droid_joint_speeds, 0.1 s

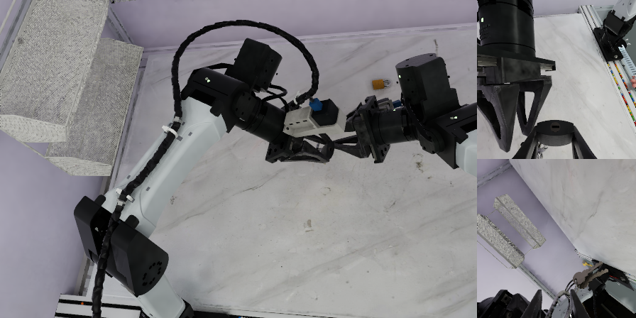R joints 25 98 75 -20 -51 88, 344 -1 207, 8 89 -44, -61 -31 -73, 27. L joints -27 104 101 -67 48 63, 299 12 242, -14 -77 -63, -99 17 2, 32. Camera 1 2 848, 41 23 -88, 10 -97 -21

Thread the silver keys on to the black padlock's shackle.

[0.00, 0.00, 0.00, 0.00, 0.00, 0.00, 0.70, 0.00, 0.00, 0.00, 0.00, 0.00, 0.00, 1.00]
